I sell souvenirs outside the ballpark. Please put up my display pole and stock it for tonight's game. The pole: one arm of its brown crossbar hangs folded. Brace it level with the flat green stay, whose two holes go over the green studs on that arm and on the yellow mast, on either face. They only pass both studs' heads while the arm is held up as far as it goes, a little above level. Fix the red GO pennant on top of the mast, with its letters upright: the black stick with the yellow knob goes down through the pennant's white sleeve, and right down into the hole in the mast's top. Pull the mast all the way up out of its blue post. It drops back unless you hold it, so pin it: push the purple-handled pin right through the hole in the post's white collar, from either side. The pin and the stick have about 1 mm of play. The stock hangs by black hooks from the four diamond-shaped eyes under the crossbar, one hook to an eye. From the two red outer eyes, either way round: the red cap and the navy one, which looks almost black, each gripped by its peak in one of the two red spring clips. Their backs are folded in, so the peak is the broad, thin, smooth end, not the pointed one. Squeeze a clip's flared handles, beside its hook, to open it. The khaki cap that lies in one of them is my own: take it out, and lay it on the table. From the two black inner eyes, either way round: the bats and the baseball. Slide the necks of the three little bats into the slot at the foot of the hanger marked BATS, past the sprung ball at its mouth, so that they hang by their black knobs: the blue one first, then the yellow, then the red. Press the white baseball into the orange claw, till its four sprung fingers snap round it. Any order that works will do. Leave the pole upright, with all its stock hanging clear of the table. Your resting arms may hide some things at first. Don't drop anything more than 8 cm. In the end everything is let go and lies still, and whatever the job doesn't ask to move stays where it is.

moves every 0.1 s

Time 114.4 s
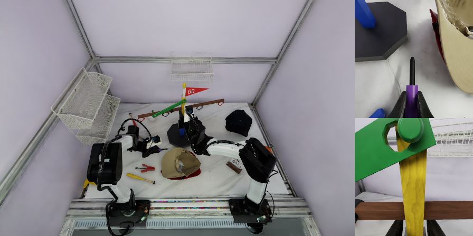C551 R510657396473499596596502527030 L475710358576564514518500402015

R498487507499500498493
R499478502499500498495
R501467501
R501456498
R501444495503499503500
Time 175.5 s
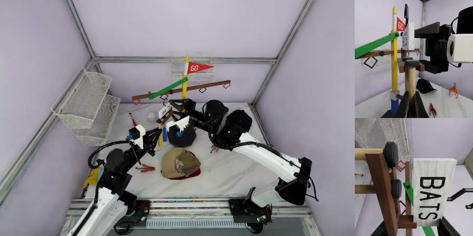C551 R493612358415501553504400508057 L485628340569474567569496428008

L503498507
L504499507
L504499507
L504499508
L503499507
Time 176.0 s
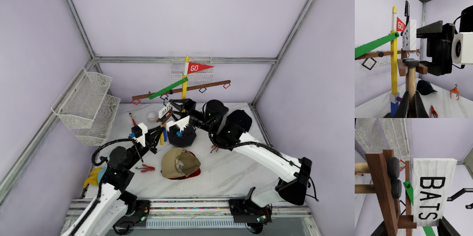C551 R494612358416501554504400508057 L487628343569473567569497428008

L503499507
L504499507
R499499499 L503499506
R498499497 L504500507
R497499496 L505502507
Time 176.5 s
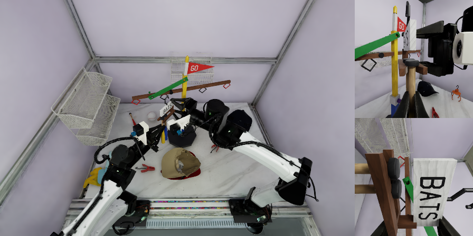C551 R495612360417501556504400508057 L488628345569472567569497428008

R496499495 L505502507
R496499495 L504502506
R497499496 L503502504
R498499497 L501501502
R501499502
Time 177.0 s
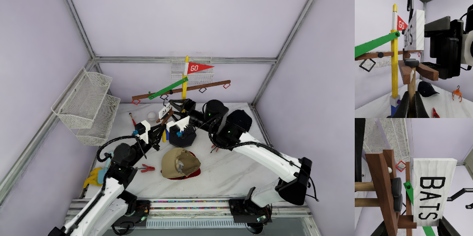C551 R493612358415501553503400508057 L489628346569472567569497428008

R502499503
R502499503
R502499503
R502499503
R502499503
R502499503
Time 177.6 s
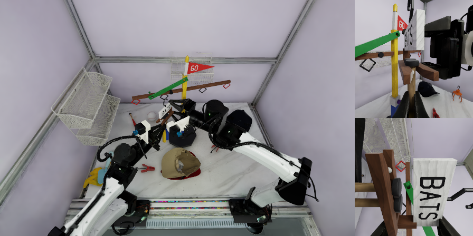C551 R493612358415501553503400508057 L489628346568472567569497428008

R501499503
R501499502
R501499502
R501499502
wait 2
L499506497499500500494
L498512495
L498514493
R500497501 L498516494497500502494
R501494503 L499514496496500502494
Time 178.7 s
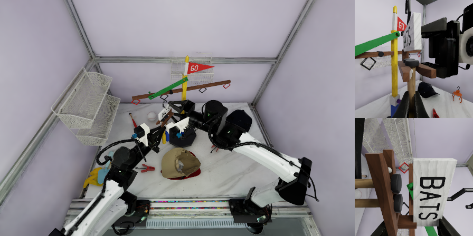C551 R493614357414503552502400509057 L488629344568470567570497428008

R502493503501502502490 L500513498496500502494
R501495503 L501514500496501503494
R501495503 L502514500495501503494
R502495503 L504516503495501503494
R502495502 L506517506495501503494
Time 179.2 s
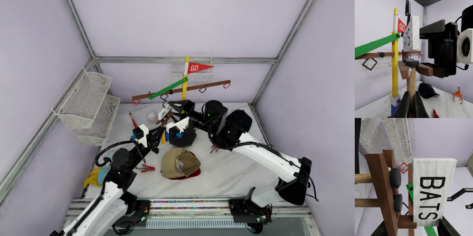C551 R493614357415503552502400509057 L488629344567469568570497429008

R502495502 L506517507495501504494
R501495502 L506510507496501503494
R500495500 L506504505497502503494
R500495499 L506504504497502503494
R499495498 L505505503497502503494
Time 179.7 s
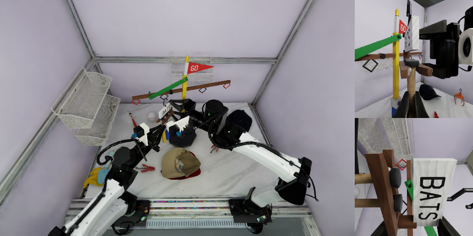C551 R493613358416503554502400509057 L488629345566468568571497429008

R498497497 L504507502497502503494
R498498497 L504507502496502503494
R498499497 L504508502496502503494
R499499498 L504508502496502503494
R498500498 L504508502496501503494
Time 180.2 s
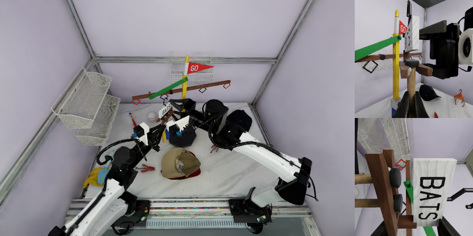C551 R493612358416502554503400508057 L488628345566468568571497429008

R498500498 L504509501496502503494
R498500497 L504509501497501503494
R499500498 L503508501497501502494
R499500498 L503508501497501502494
L503508501498501502494
